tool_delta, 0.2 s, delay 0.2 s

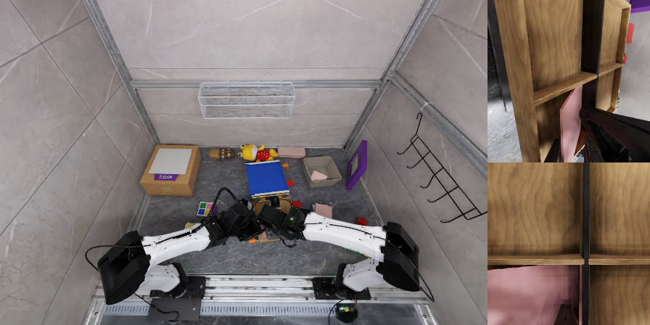R 124 779 313, -4 92 38, 99 0 13, 0. L 71 762 305, 74 63 24, 63 -77 8, 18. Camera 892, 0 76 65, 100 0 0

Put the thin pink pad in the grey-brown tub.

R501500496500499500500 L501499502500501500482
